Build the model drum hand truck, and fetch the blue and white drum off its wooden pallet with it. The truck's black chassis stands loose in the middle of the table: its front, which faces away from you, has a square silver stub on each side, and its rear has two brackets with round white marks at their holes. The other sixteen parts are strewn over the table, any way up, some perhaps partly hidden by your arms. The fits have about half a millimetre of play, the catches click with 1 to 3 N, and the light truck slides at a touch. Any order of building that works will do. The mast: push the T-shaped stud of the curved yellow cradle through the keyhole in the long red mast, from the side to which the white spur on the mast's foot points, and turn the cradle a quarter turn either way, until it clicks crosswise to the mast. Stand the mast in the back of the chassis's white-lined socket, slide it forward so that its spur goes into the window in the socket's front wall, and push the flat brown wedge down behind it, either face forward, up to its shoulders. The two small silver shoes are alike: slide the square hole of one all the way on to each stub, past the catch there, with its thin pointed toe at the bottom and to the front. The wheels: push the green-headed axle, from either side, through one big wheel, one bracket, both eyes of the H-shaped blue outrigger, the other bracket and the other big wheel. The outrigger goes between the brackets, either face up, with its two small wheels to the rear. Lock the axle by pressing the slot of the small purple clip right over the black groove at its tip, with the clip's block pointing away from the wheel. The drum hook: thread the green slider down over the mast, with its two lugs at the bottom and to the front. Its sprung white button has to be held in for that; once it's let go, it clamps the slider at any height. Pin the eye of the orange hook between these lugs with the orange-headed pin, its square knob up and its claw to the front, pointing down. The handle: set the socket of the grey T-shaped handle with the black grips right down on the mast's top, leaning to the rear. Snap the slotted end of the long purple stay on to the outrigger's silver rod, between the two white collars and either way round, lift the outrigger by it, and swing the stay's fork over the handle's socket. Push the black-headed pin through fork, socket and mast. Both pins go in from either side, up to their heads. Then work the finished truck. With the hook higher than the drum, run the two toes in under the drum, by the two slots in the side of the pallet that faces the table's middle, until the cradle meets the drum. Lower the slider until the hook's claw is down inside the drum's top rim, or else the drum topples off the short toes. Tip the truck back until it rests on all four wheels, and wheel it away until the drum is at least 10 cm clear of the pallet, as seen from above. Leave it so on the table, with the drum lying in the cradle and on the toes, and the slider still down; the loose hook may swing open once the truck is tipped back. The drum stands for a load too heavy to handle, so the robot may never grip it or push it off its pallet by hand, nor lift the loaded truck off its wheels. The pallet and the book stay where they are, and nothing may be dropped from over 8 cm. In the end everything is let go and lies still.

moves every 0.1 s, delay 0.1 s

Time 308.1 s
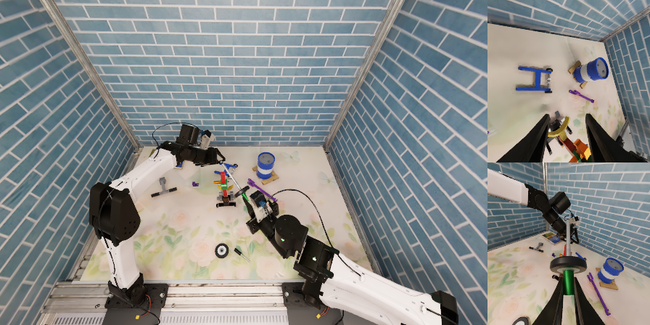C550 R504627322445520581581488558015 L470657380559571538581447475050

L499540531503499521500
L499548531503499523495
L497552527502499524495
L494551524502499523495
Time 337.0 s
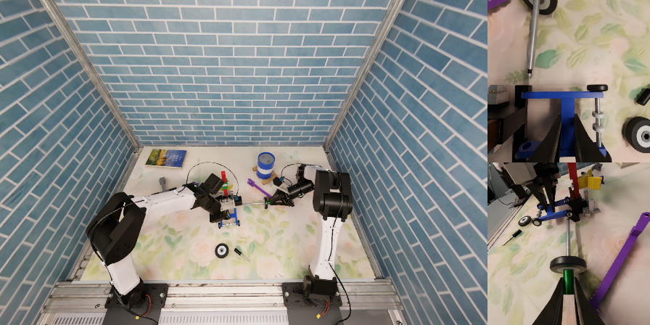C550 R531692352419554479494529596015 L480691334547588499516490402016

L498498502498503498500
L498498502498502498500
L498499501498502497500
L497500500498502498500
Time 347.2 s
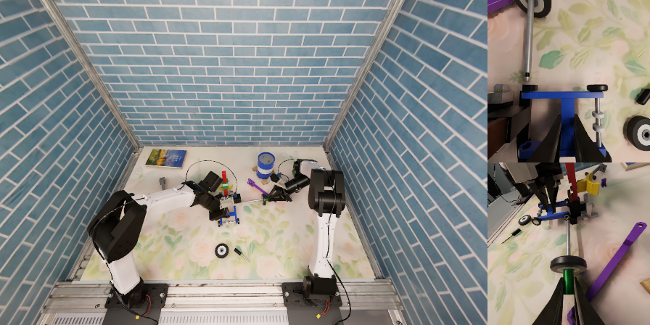C550 R529691356420554474487527595015 L480691335549587497517487402016

R498501496497500502500
R498502496497500502500
R497502496497500502500
R497502496497500501500
R497502496497500501500
R498502496497500502500
R499502496
R499502496497500501500
R498502496
R498502497
R499502497
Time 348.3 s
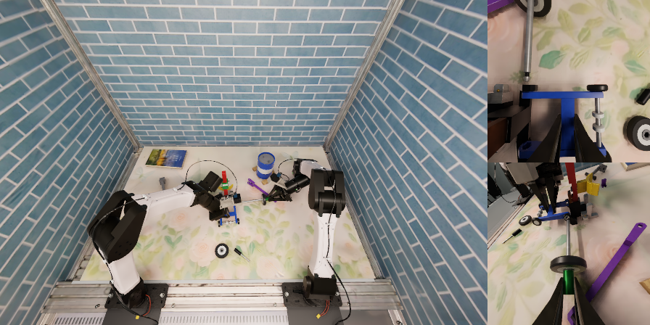C550 R529691356420554473487528595015 L480691335549587497517487402016

R499502498
R499503498
R499503499
R499503499
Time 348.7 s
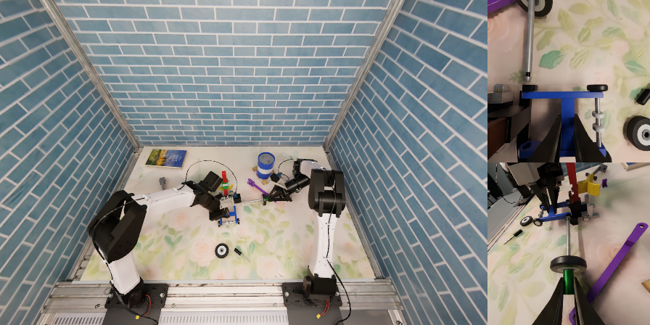C550 R529691356420553473487529595015 L480691335549587497517487402016

R500503499
R500502499
hold
hold
hold
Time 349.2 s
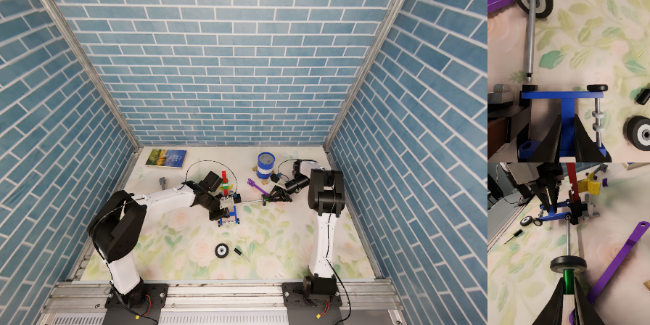C550 R528692355420553472487529595015 L480691335549587497517487402016

hold
R499501500 L500500500501500500509
hold
R499501499
hold
R498501500
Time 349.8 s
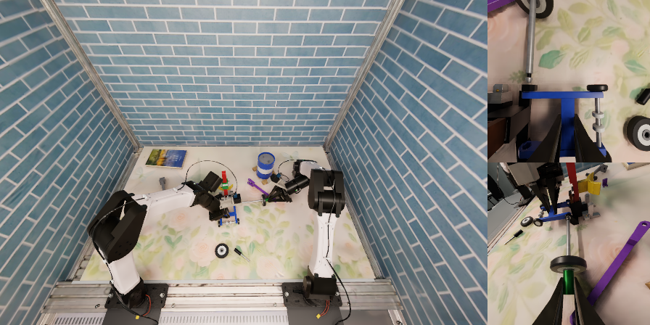C550 R528692355419552472487530594015 L480691335549587497517487402016

R498500501
R497500502
R497500502
R497500503
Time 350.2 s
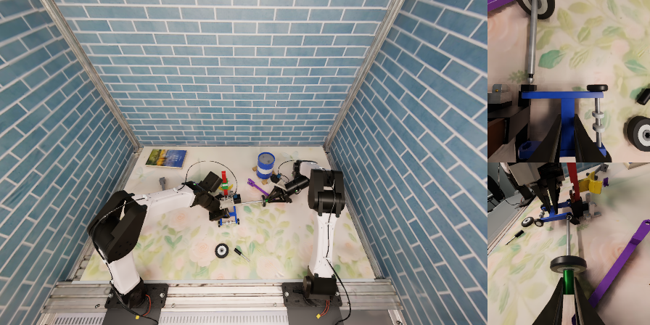C550 R528692355419552472487531594015 L480691335549587498517488402016

R497501502
R497501502
R497501501
R497500501
R498499501
R498498502
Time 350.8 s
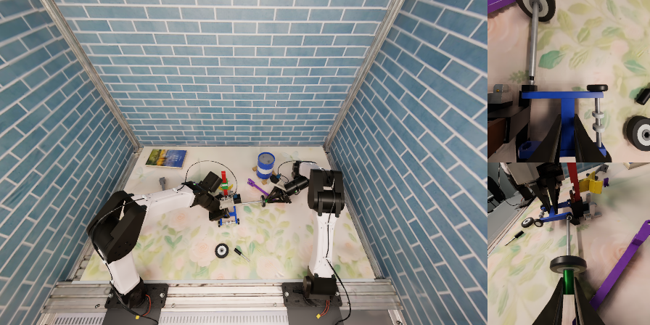C550 R528692354419551472487531594015 L480691335549587498517488402016

R498497502
R498497503
R498497503
R497498503503500499500
R497498503503500499500
R496498503503500499500 L501499501
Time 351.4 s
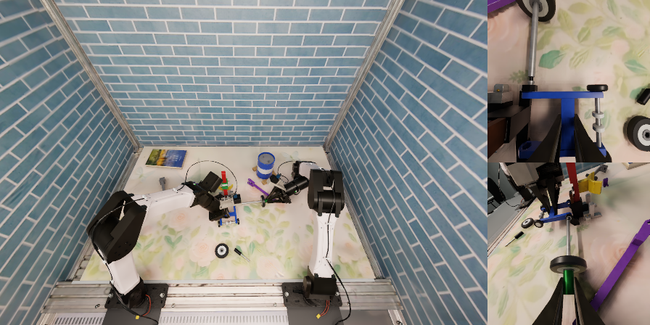C550 R527692354418551472487532594015 L480691335549587498517488402016

R495498502503499499500 L502499501500501499500
R493498502504499499500 L503498501
R490498502504499499500 L503498501
R488498501504499499500 L503498501
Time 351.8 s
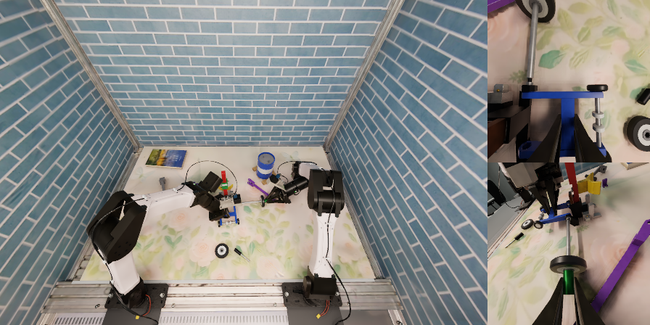C550 R526692354418549472488533594015 L479691335549587498517488402016

R486498502505498499500 L504498501
R487498502506498498500 L504498501
R488498502506498498500 L504497502
R488498501506498498500 L504498502
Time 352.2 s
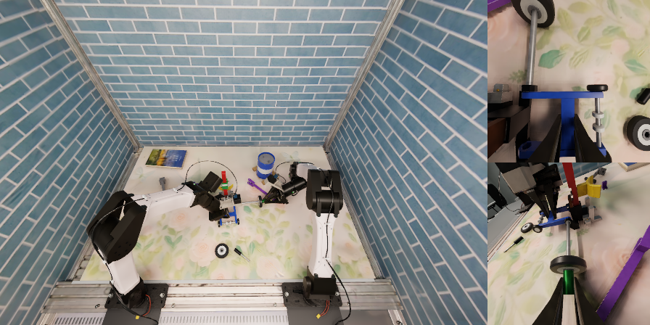C550 R523692354417548472488534593015 L480691335549587498517488402016

R489498502506497497500 L503498502
R490498502506497497500 L503499502
R489498502506497496500 L503499502
R490498501506498496500 L503500502
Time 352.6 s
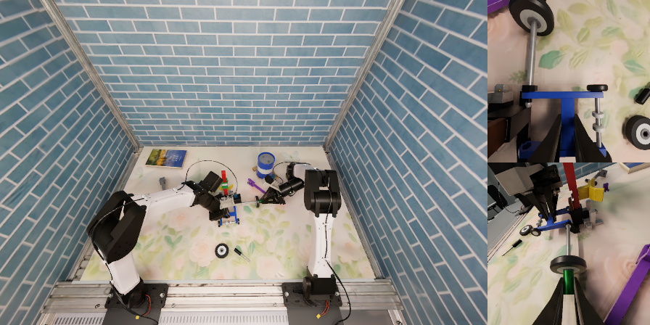C550 R520692353417548472488534593015 L480690335548587498517488402016

R490498501506498496500 L503500501
R491498501506498496500 L502500502
R490498502506498496500 L502500502
R490498502506498496500 L502500501
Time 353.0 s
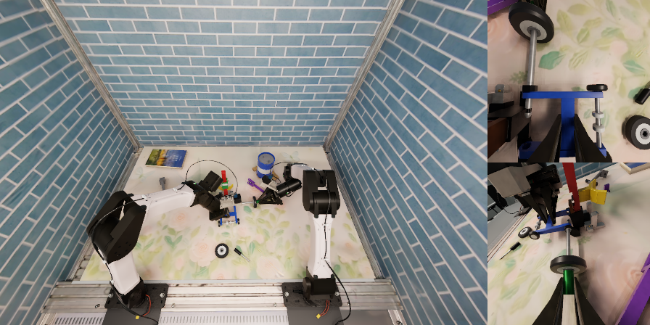C550 R517692353417548472488533593015 L480690335549587497517488402016

R490498502506497496500 L502500501
R490498501506497496500
R491498501506498496500
R490498501506498496500
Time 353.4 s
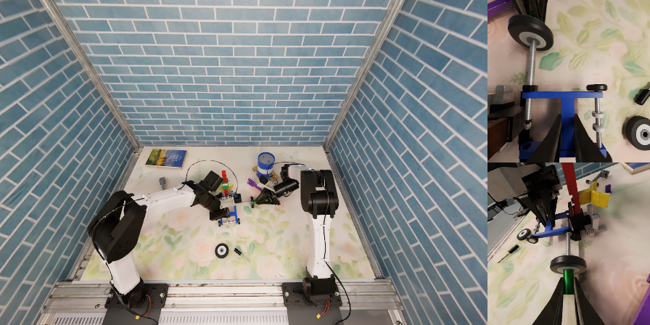C550 R514692352417548472488533593015 L480690335549587497516488402016

R490498501506498496500
R490498501506498496500
R490498501506498496500
R490498501506498496500
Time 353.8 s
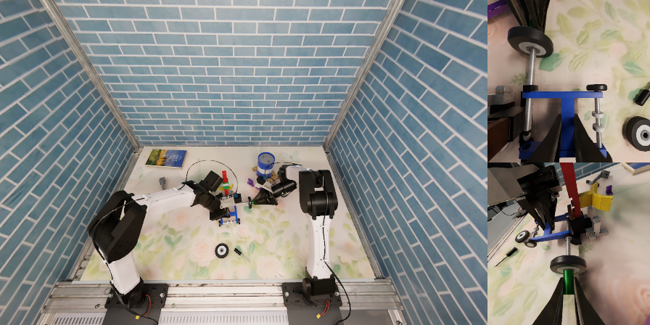C550 R511692352417548472488533594015 L480690335550587497516488402016

R489498501506498497500
R489498501506498497500
R490498501506498496500
R488498501505498496500
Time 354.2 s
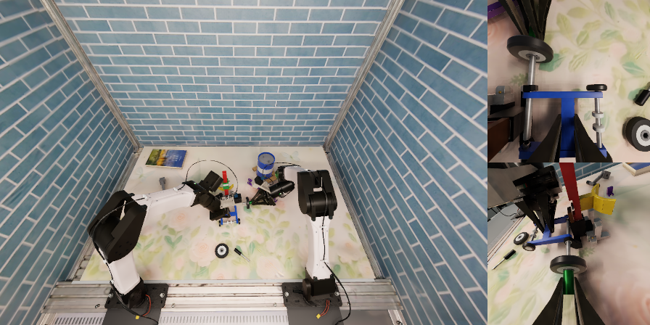C550 R510693352417548473488533594015 L480690335550587497516488402016

R486498501505497497500
R484497501506497497500
R483497500506497497500
R484497501506498497500
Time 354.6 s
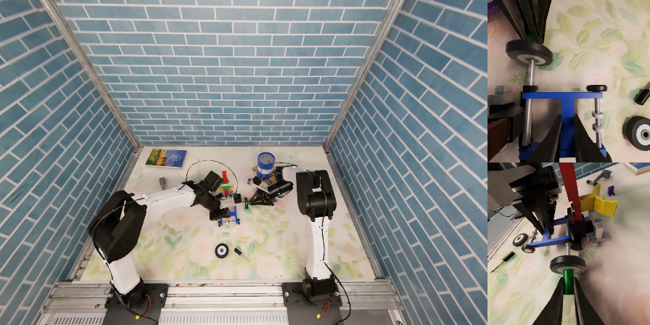C550 R508693352417549473489533594015 L480690335549587497516488402016

R481497500506497498500
R500500500500500500500 L500500500
R500500500 L500500500
hold
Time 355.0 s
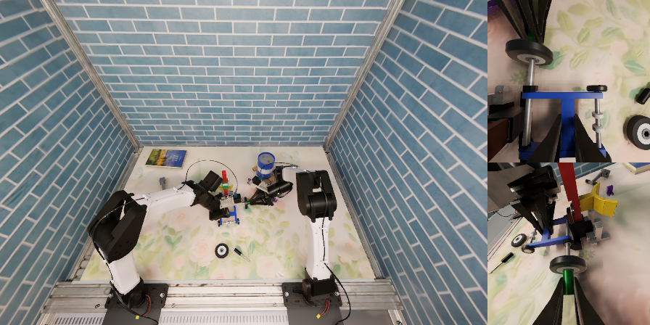C550 R508693352417549473489533594015 L480690335549587497516488402016

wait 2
R500500500500499499500
L500501499
R501499501500498498500
R501499501501498497500
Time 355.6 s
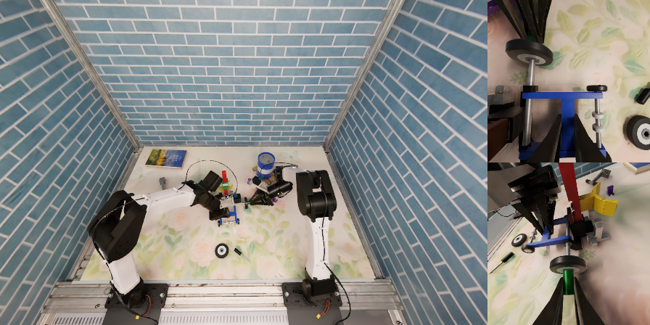C550 R508693352418549472489534594015 L480690335549587497516488402016

R501499501501498497500
R501499501501498497500 L500501498
R501499501501498497500 L499501498
R501499501501498497500 L499501498
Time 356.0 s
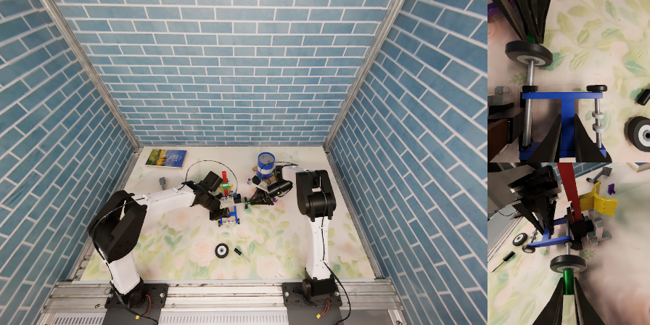C550 R508692352418550471488534593015 L480691335550587498516488402016

R500499501502498498500 L499500498
R500500501502498498500 L498500498
L498500498
L498500498
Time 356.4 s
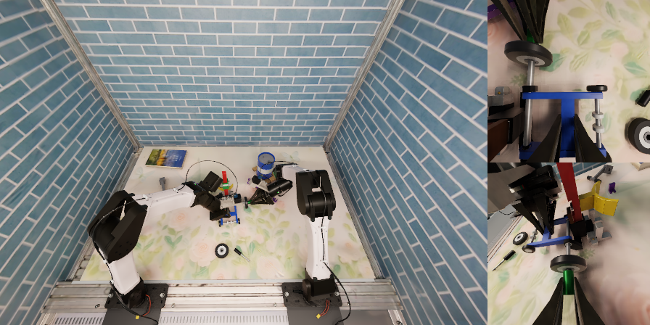C550 R508692352420552471488534593015 L481691335550586498516488402016

L498500498
L498501498
L497500498
L498500498
L498500499
L498500499
L498500499
L498500499
L498500499
L498500499
L498500499
L498500499
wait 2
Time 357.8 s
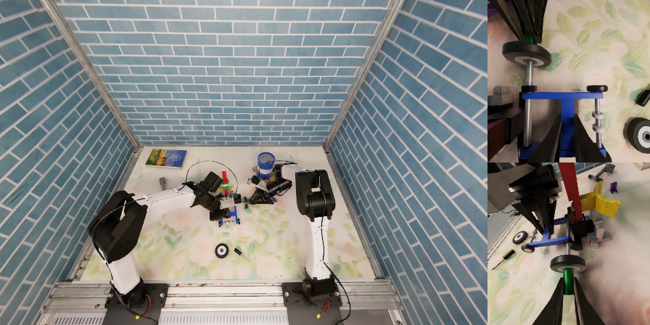C550 R508692352420552470487533593015 L480691335550587497516488402016

hold
R499500500 L499500500
R497499500 L500499500
R495499500500501501500 L501499500
R493499500 L502498501501501499500
R491499499 L503498502
R489499499 L504498502
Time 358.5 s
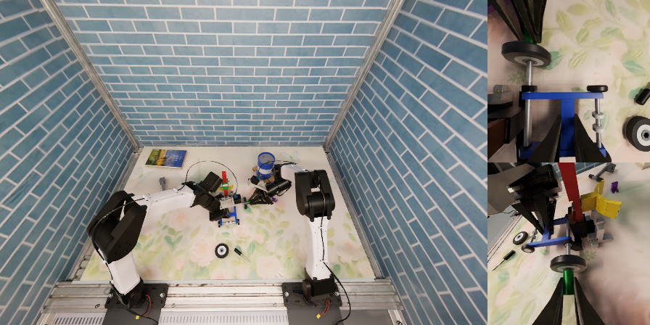C550 R506692352420552470487534593015 L480691334549587497516488402016

R488499499 L504498502
R487498500502500501509 L504498502
R487498500 L504498502
R486498500 L504498502
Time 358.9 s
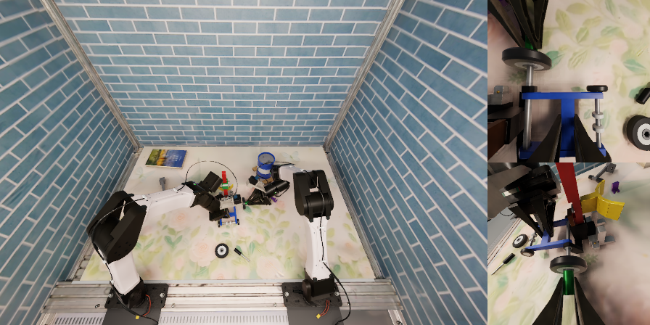C550 R504693351420551469487536593015 L480691334549587497516488402016

R486498499503500500500 L504498502
R485498499503500500500 L504498502
R485497500504500500500 L504498502
R485497500504500501500 L504498502
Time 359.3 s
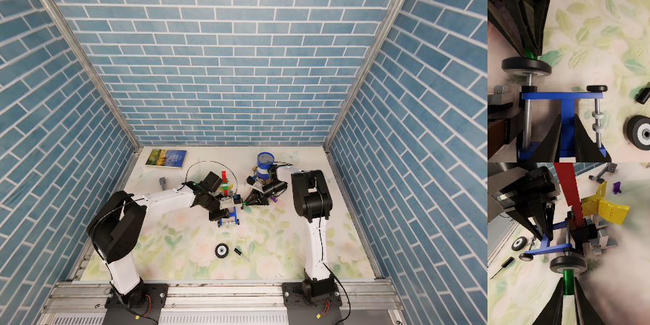C550 R501693351420551469487536592015 L480691335549587498516488402016

R488497500504500501500 L505498502
R490497500504500501500 L505497502
R491497500504500501500 L505497502
R492497500504499501500 L506497502
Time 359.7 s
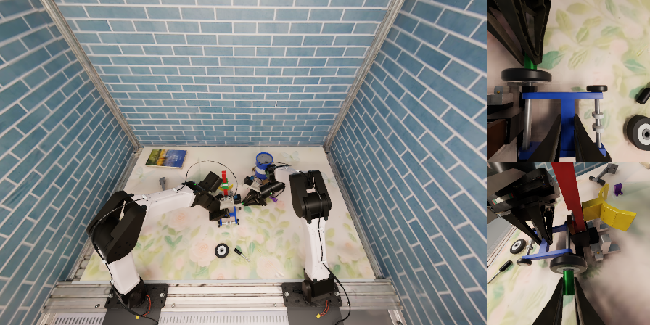C550 R500693350419551469488536592015 L480691335549587498516488402016

R493497501504499500500 L506497502
R494497501504499500500 L506497502
R496497502504500500500 L503498502
R498498503504500499500 L501500502500499499500
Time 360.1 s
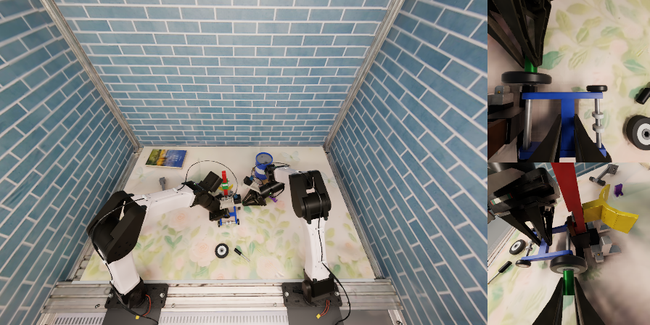C550 R499693350419551469487536593015 L480691335549587498516488402016

R500498503504500499500 L500500502
R502499503503500499500 L499501502499499500500
R502499503503500499500 L499501502
R502499503503501499500 L499501501
R502499503503501499500 L499501502
R502499503503500499500 L499501502
R502499503503500499500 L499501502
R502499503503500499500 L499501502
R502499503503501499500
R502499503503501499500
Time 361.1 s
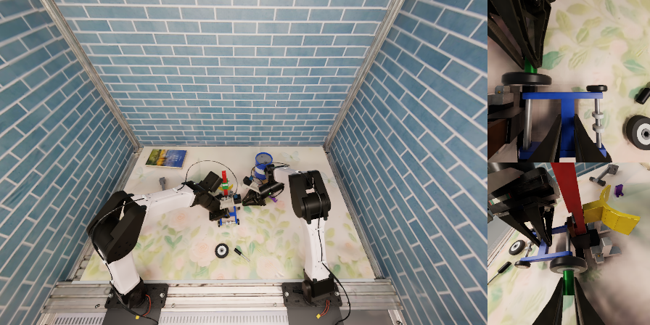C550 R499693350419551470487535593015 L480690335549587497516488402016

R502499503503500499500
R501499502
R501499502
R501499502
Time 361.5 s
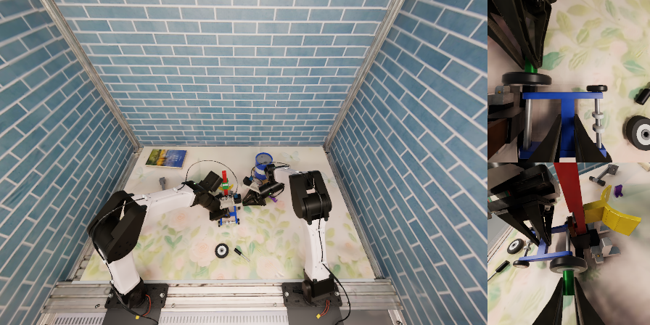C550 R499693351420552471487533593015 L480690335549587497516488402016

R501499502 L500502499
R500499501
hold
hold
L499502499
hold
hold
L499502499
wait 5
L499501500500499500514
L498501500
L496503500
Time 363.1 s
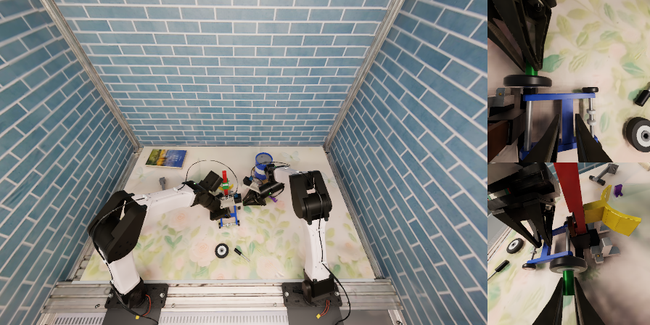C550 R499693351420552471487533594015 L481690335552586498515488402029

L493504498499499503495
L492505497499499504495
L492505497498499504500
L492505497498498504500
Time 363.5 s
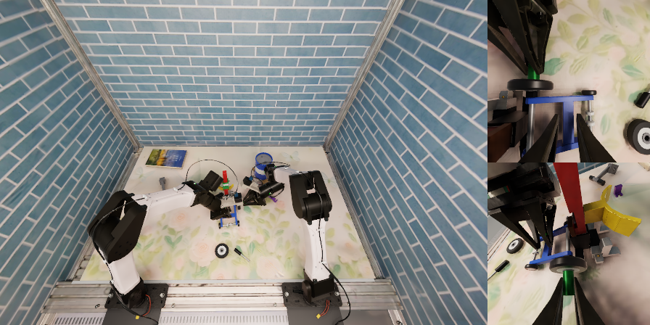C550 R499693351420552471487533594015 L482690336552585498515489402025

L492505497498498504500
L493505498499499504500
L494504499499499503500
L495502500
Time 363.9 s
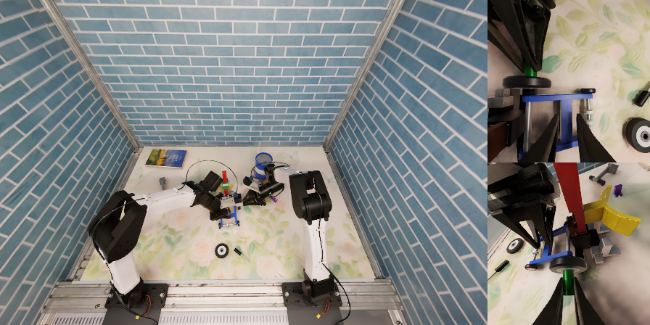C550 R499693351420552471487533594015 L481690335550586497516487402025

L497501501
L498501501
hold
L499498501
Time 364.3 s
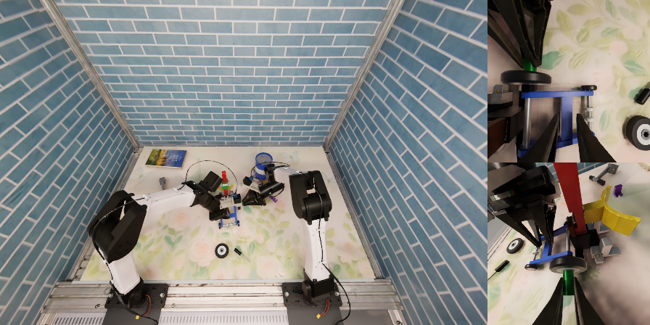C550 R499693351420552471487533594015 L480691335549587497516487402025

L498496500
L495490500
L492483500
L488479494500501502500
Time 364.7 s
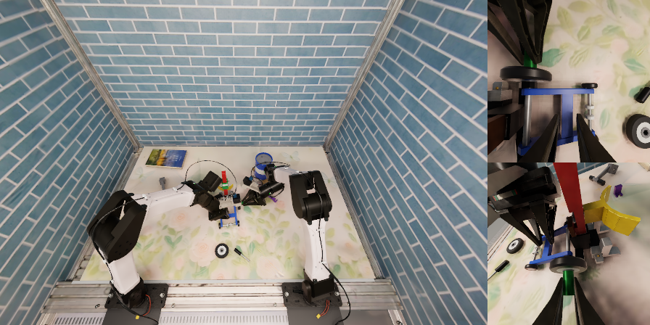C550 R499693351420552471487533594015 L477691334547588496518485403025

L486476488501502505500
L483481478500504510500
L479489470498504515500
L474498464497505519500
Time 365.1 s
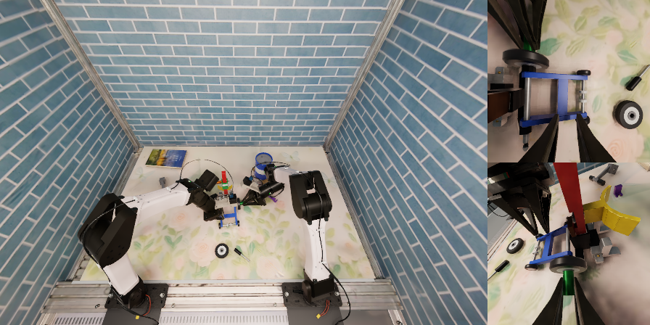C550 R499693351420552471487533594015 L472687331540591495519486403025

L472502458496506522500
L478501468497505517500
L482498471498505517507
L486497472499505519507
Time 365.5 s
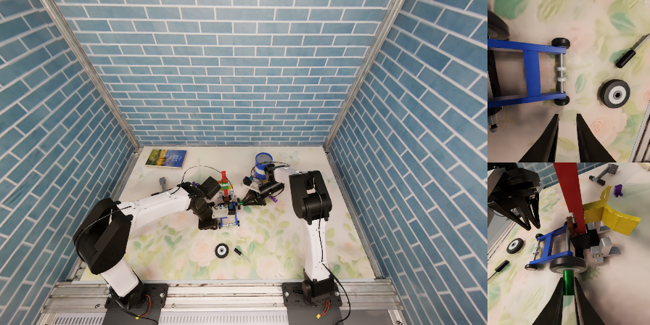C550 R499693351420552471487533594015 L466688320519597488516485403029

L497495468500507521518
L507492468501507523514
L515490473503506522522
L515493476504504521515
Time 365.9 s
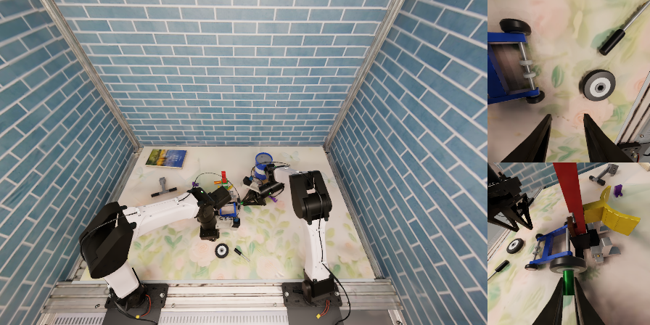C550 R499693351420552471487533594015 L471686311501599488509488401051

L508496479503501519508
L504495483504500517514
L502495486504500514513
L502494488504501512507
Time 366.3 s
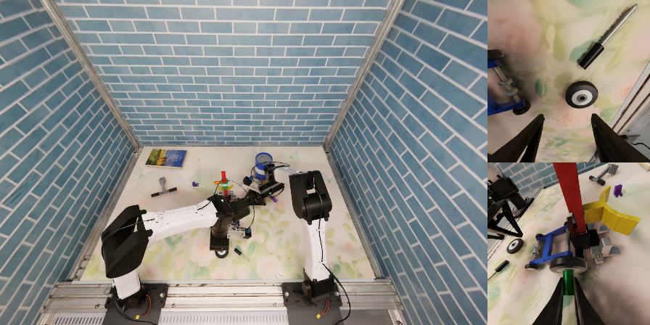C550 R499693351420552471487533594015 L476685306486599492507493401072

L502495489503501510500
L502495491503501509500
L501496493502500507500
L501496492502501507505
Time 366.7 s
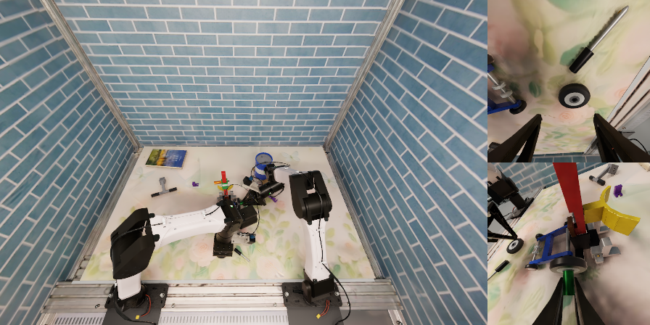C550 R499693351420552471487533594015 L478685303479598495506496400072

L502496492502501507505
L503495491502502507500
L502496493502501505500
L499496495501501504500
